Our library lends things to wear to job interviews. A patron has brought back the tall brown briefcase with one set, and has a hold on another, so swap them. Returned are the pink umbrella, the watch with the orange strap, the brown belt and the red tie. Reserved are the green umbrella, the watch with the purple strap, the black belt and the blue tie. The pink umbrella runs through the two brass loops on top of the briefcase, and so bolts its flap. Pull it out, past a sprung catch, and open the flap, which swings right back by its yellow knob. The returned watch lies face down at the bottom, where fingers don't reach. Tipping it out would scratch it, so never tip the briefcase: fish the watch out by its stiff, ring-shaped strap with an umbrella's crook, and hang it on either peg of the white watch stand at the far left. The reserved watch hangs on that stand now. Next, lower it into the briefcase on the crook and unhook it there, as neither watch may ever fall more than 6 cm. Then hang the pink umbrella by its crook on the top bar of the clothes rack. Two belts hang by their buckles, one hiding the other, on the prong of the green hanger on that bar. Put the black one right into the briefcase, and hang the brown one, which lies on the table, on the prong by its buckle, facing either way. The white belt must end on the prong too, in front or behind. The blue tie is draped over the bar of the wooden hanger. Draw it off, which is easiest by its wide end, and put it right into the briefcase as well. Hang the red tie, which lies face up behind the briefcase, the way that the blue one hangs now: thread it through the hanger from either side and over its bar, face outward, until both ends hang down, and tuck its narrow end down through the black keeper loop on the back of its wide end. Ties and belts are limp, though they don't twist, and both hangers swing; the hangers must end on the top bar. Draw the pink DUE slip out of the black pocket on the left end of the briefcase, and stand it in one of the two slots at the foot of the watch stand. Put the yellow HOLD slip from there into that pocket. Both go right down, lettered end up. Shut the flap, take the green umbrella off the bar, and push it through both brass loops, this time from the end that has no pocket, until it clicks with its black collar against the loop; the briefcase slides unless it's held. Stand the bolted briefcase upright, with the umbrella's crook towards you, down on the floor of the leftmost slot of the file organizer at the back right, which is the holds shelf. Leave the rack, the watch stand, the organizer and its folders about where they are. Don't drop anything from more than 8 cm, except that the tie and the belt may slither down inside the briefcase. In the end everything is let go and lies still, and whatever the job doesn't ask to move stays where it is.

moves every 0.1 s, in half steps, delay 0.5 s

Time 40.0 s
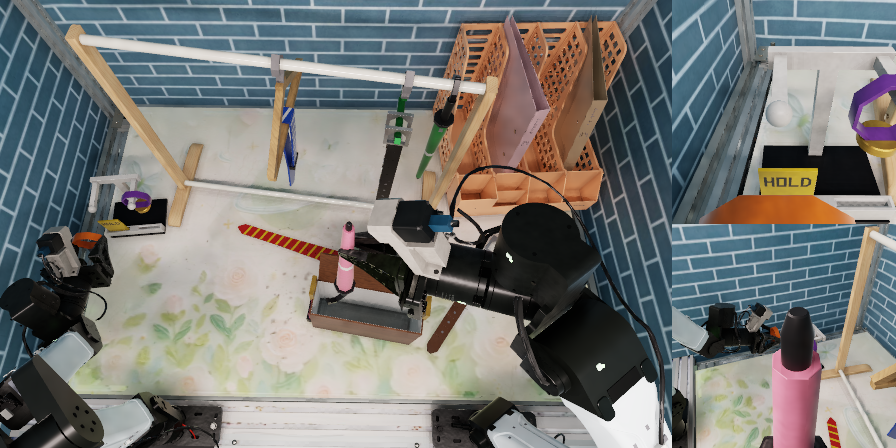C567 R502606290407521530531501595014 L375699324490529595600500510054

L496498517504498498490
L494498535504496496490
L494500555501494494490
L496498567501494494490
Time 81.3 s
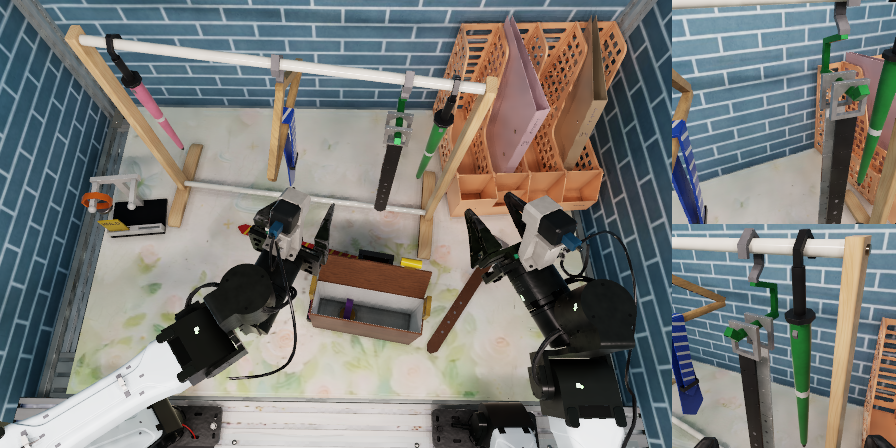C567 R554630315460500592592502540061 L494637318537505593593504462061

L528484533505486491500
L504472514505494491500
L498468504505498491500
L500478500503498494500
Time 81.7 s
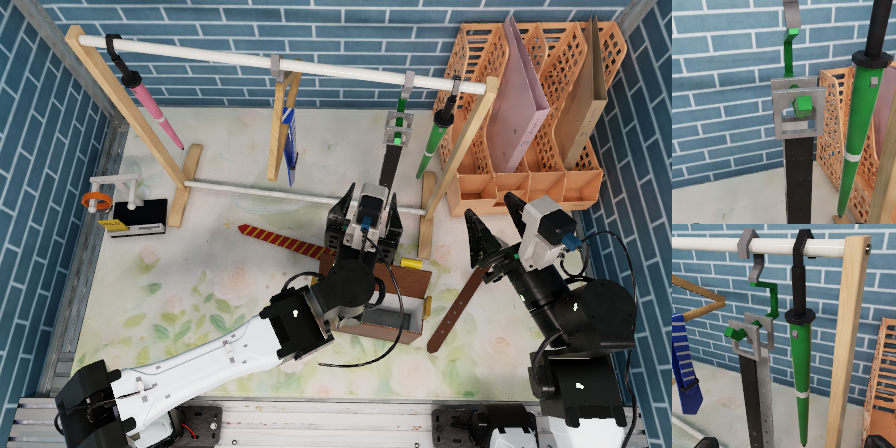C567 R554630315460500592592502540061 L516643325522504597597505478061

L500484500
L500484500
L502486500
L502490500
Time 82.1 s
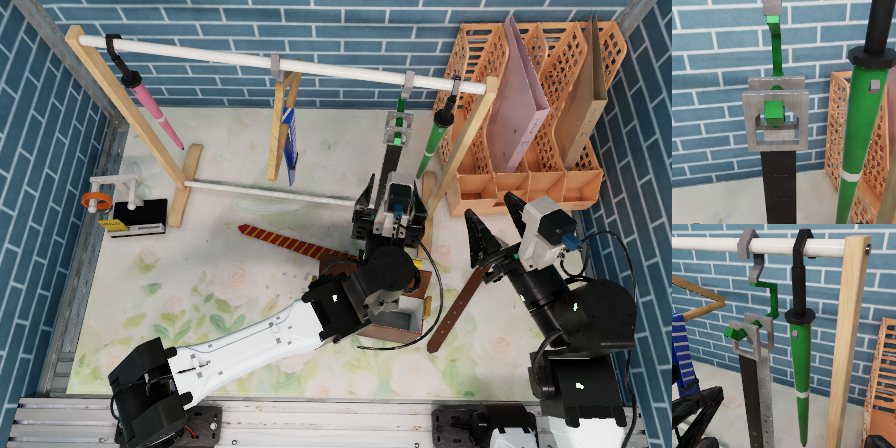C567 R554630315460500592592502540061 L522645330514502599599503486061

L502494500
hold
hold
hold
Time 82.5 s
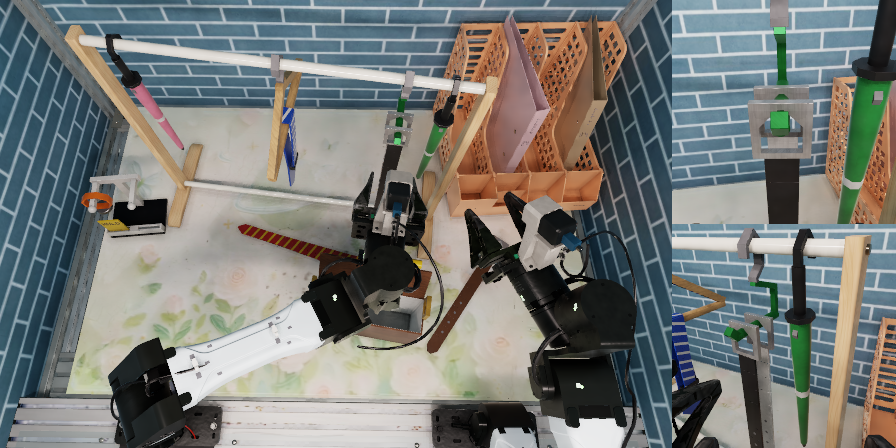C567 R554630315460500592592502540061 L522643330513501599599502487061

L508506519498506502500
L516512536497510506500
L517514560497508506500
L515518575495506509500
L513518579495506509500
L513518577495506509500
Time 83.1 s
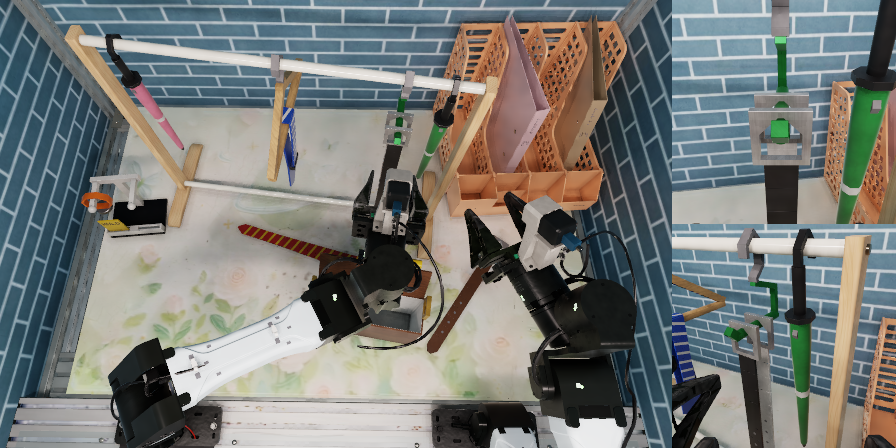C567 R554630315460500592592502540061 L522642330513501599599501487061

L509508559498502504500
L503500544500500500500
L502502522
L503504510
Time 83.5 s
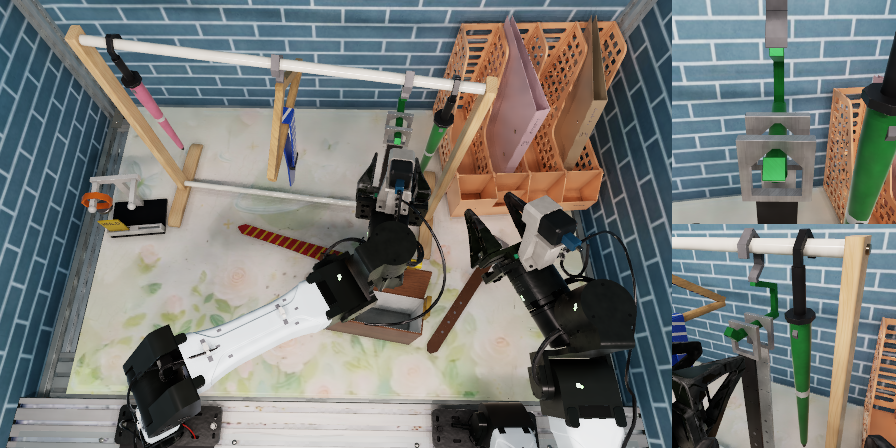C567 R554630315460500592592502540061 L523642339514500599599501486061

L503508506
L503510506496502504500
L503512506496502504500
L501512506496502504500
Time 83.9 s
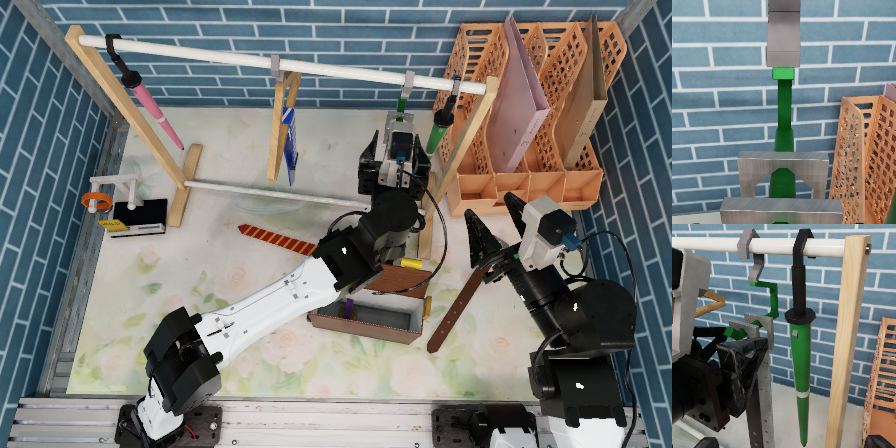C567 R554630315460500592592502540061 L524641349512499599599499488061

L501512506496502504460
L500510504496502504460
L500508504498502502460
L502508502498500502460
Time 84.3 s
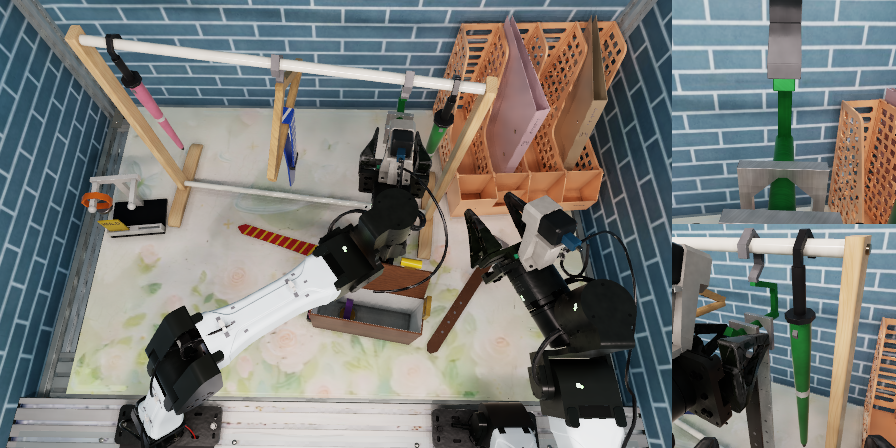C567 R554630315460500592592502540061 L524641349512499599599499488061

L502508500498500502460
L503502492489512505490
L504498485481522506490
L504498481473530509490
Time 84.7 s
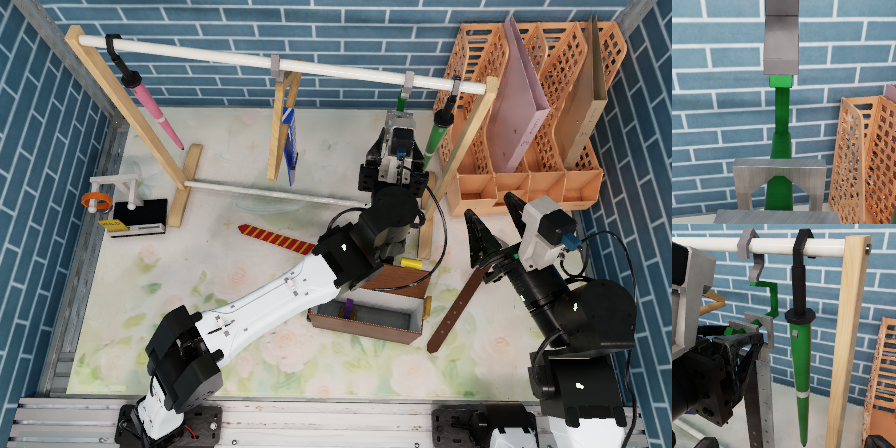C567 R554630315460500592592502540061 L524641350513500599599500487041

L501496476469534512490
L499490472469534512490
L499486472471534511490
L498484480477526509490
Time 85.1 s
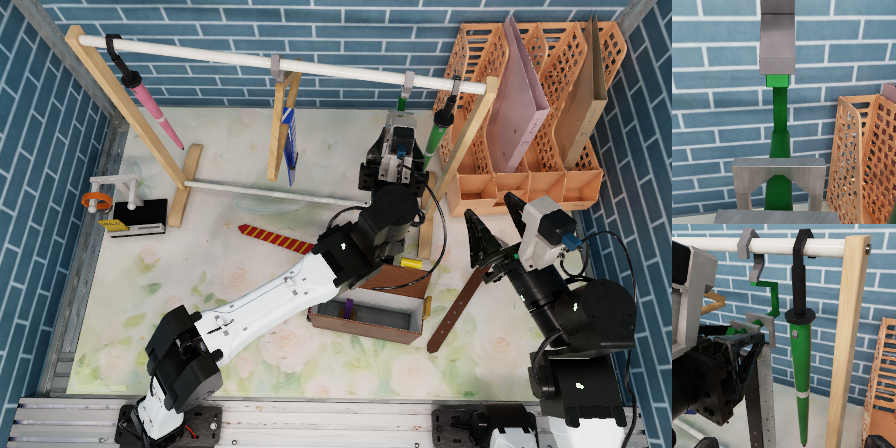C567 R554630315460500592592502540061 L525641350515502599599500485041

L499482488483520506490
L497482490490512501490
L499482492496506498490
L499488494
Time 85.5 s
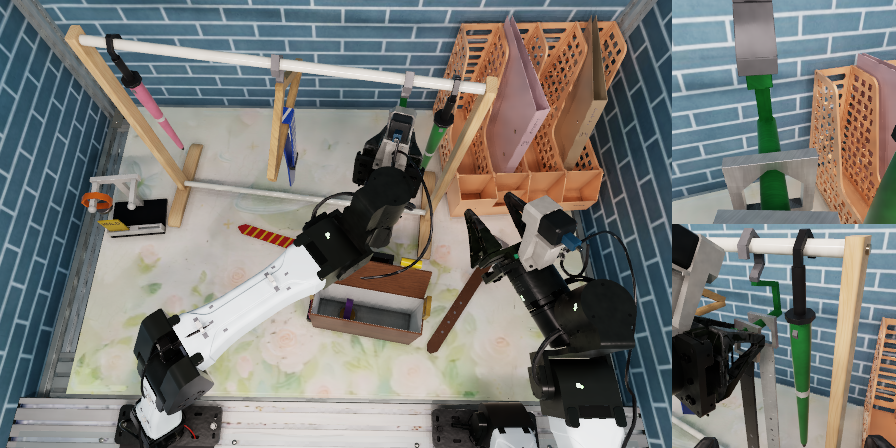C567 R554630315460500592592502540061 L525641350528516595596502471041

L500484496
L500486496
L500484496
L500486498
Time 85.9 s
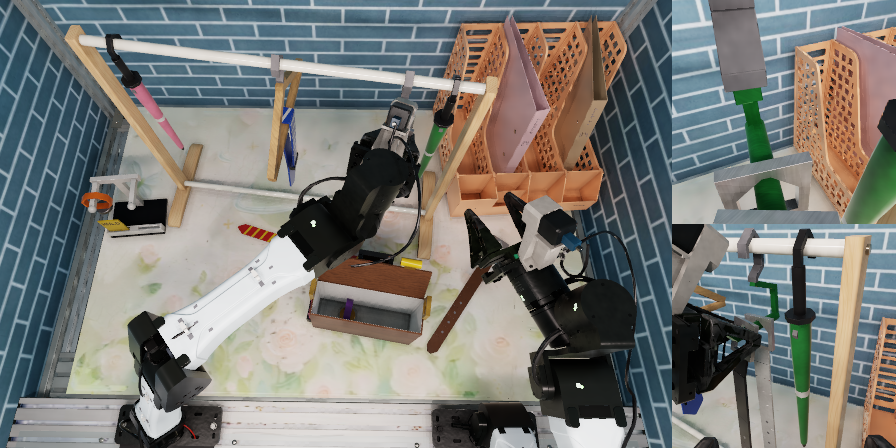C567 R554630315460500592592502540061 L525641349536526590593502462041

L500486498
L500486498
L498486498
L498486498
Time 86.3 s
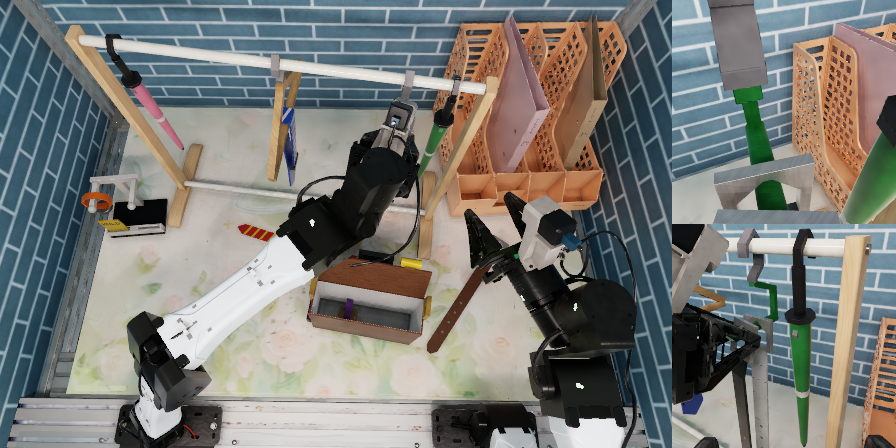C567 R554630315460500592592502540061 L525641349537527589592502462041

L498488498
L498486498
L498488498
L498488498
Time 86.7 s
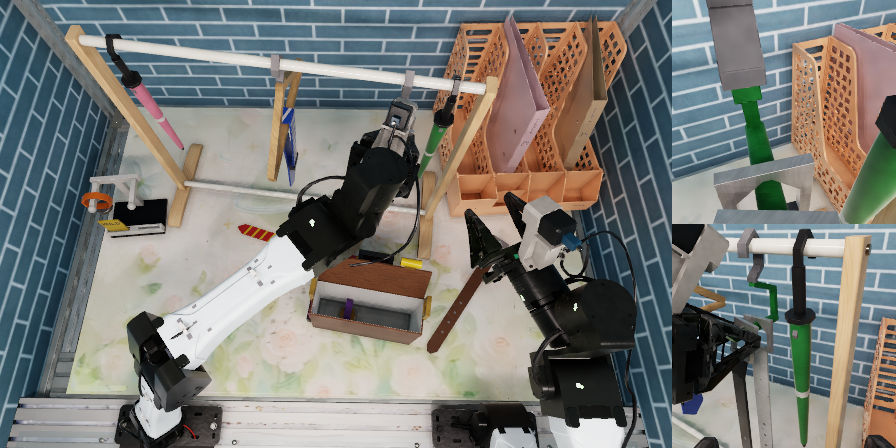C567 R554630315460500592592502540061 L525641349537527589592502461041

L498488498
L498488498
L500488498
L500488498
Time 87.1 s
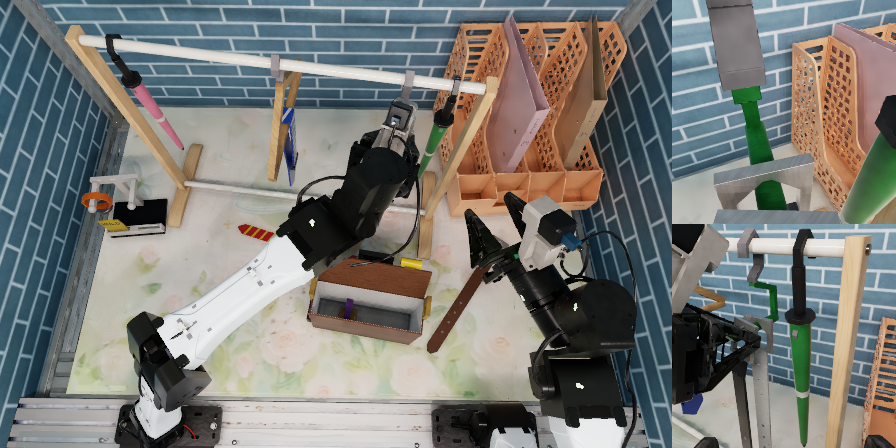C567 R554630315460500592592502540061 L525641349537527589592502461041

L500488498
L500490498
L500490498
L500492498
L500494498
L500494498
L498494498
L498496498
hold
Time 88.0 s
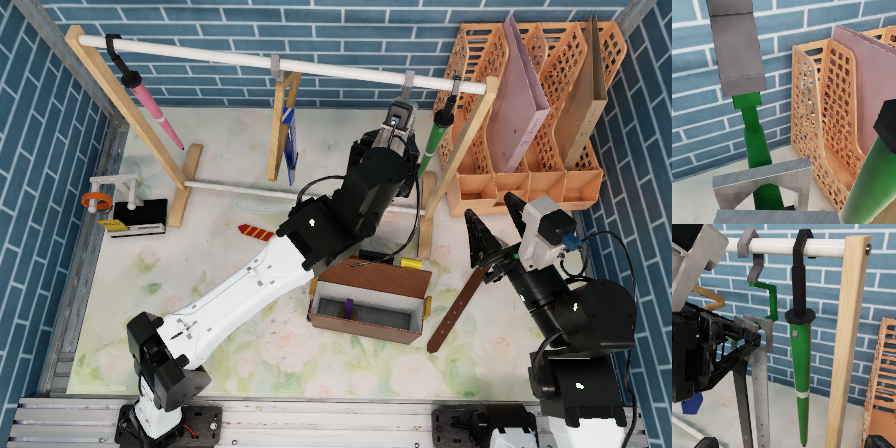C567 R554630315460500592592502540061 L525640349537526589592501461041

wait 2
L500506502
L502506502
L502506500
L498492486502498496490
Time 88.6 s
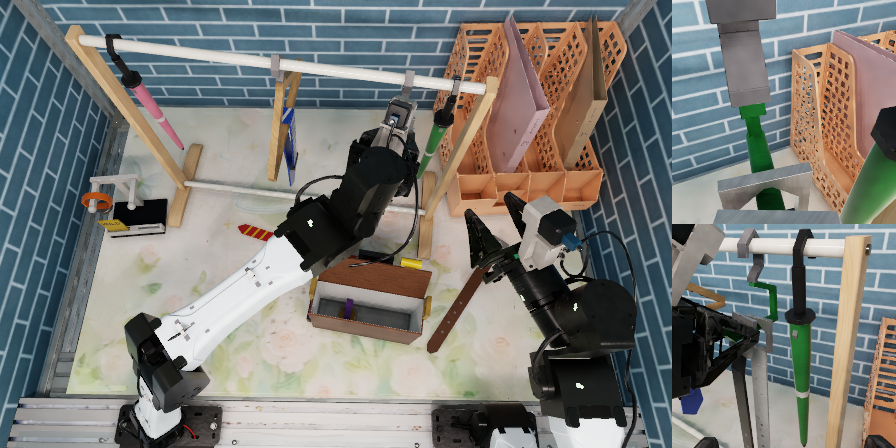C567 R554630315460500592592502540061 L525639348537525589592501461041

L495478472505494491490
L488482465502494496490
L488494463498494502490
L487490473498494502490
L484482482498494502490
L482494482496492504490
L480504480497492506490
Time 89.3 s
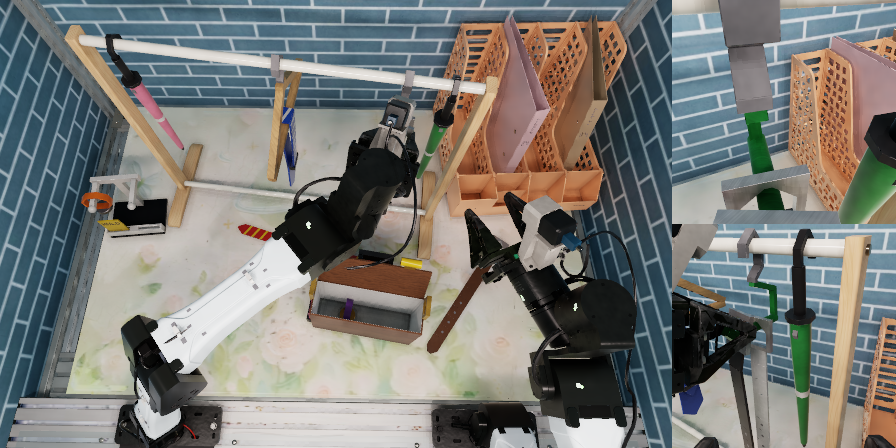C567 R554630315460500592592502540061 L525636345538523590592499461041

L479500474498492504490
L480498466498494504490
L489504471496496504490
L498516480496500504490
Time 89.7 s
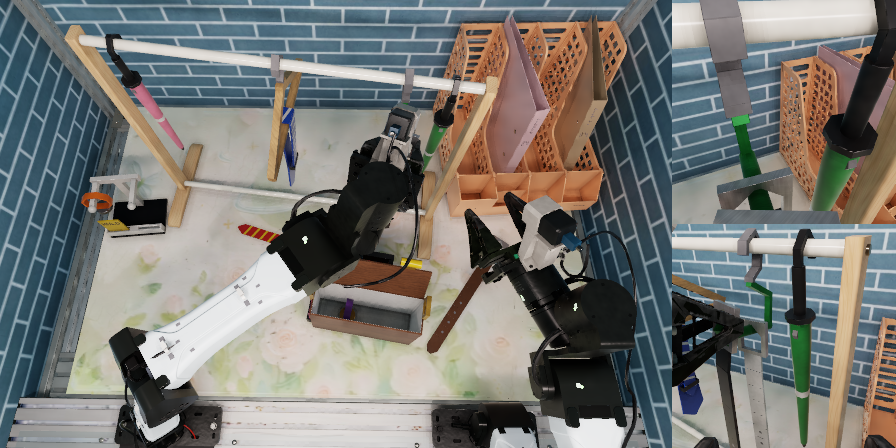C567 R554630315460500592592502540061 L525633341539523589592498460041

L499532494495498509490
L500542500493498511490
L500538502493498509490
L500538502493498509490
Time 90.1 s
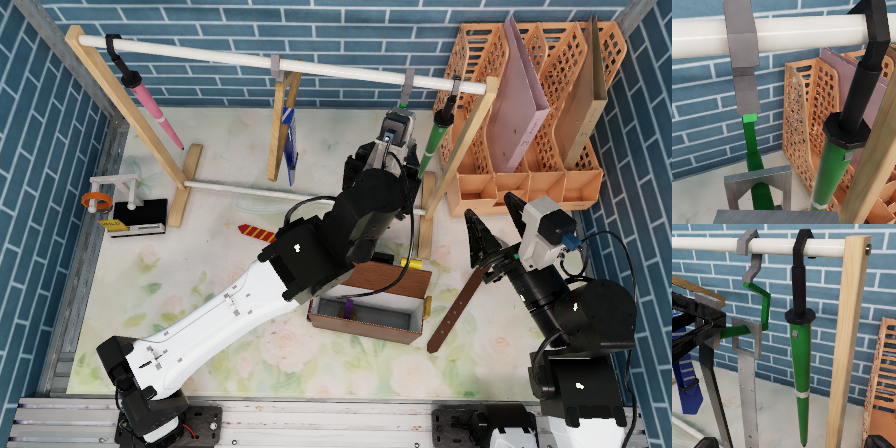C567 R554630315460500592592502540061 L523629337538522590592497461041

L500538502493498509490
L500538502493498511490
L500534502495498509490
L500526502497498508490
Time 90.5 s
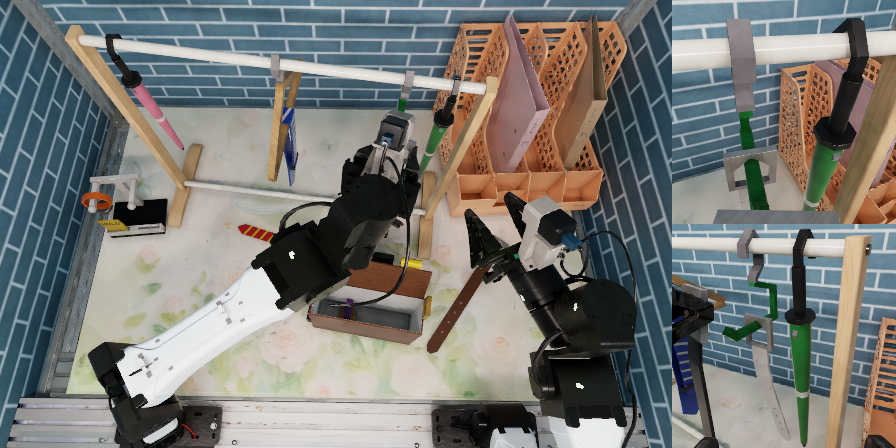C567 R554630315460500592592502540061 L523628335539521590592496461041

L500518502499498506490
L500508502
L500504502
L502504504
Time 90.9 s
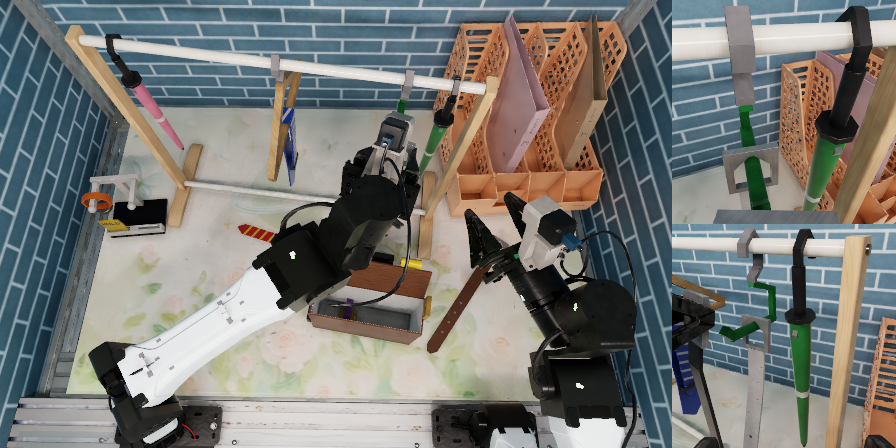C567 R554630315460500592592502540061 L523630335539523589592497461041

L502504502
L502504502
L504504502
L504504502
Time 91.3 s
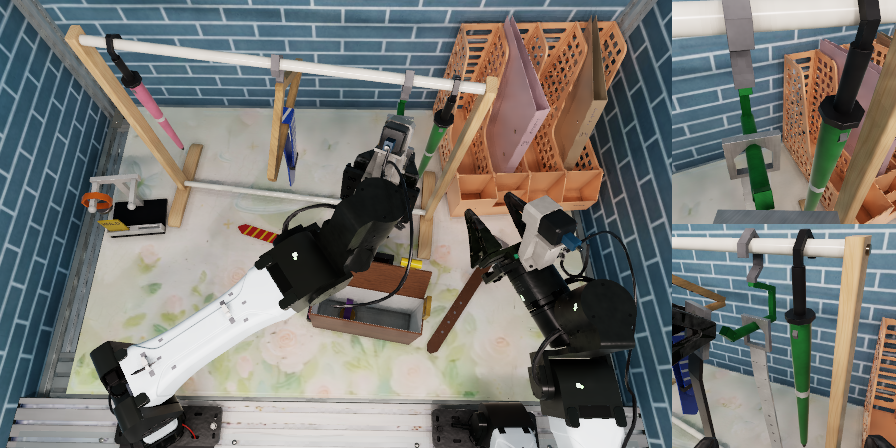C567 R554630315460500592592502540061 L523632335537524590592499462041

L504504502
L502504502
L502504502
L502504502
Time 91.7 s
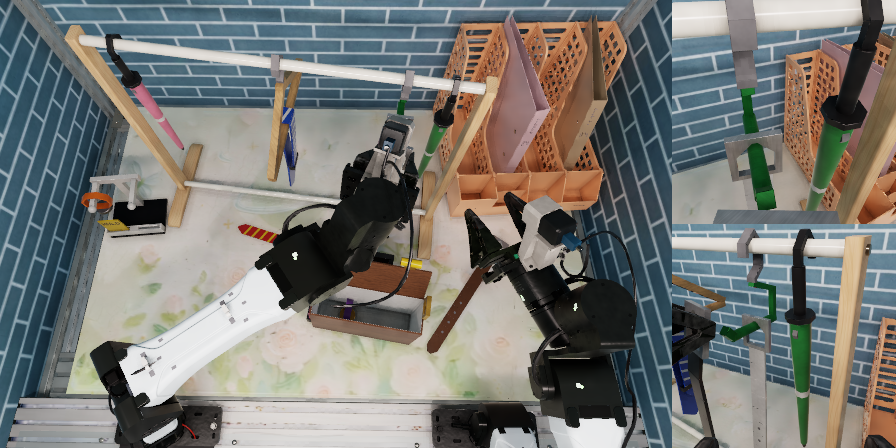C567 R554630315460500592592502540061 L522632335537524590593499462041

L502504502
L502504502
L502504502
hold
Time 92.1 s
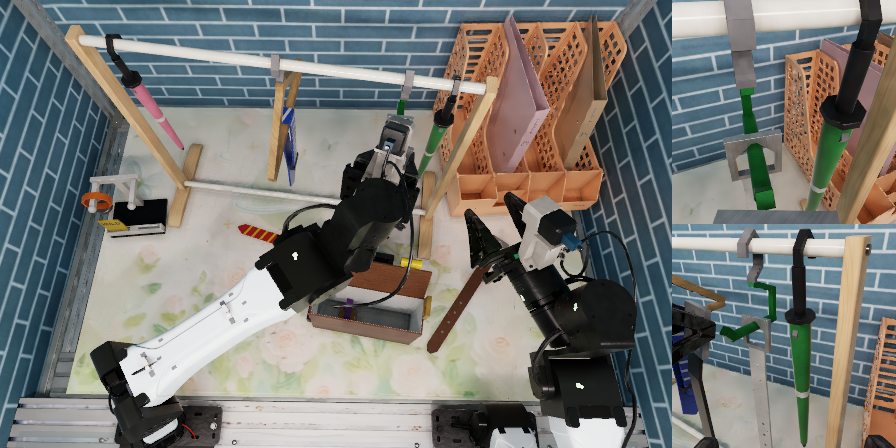C567 R554630315460500592592502540061 L523632334537524590592499462041

hold
hold
hold
hold
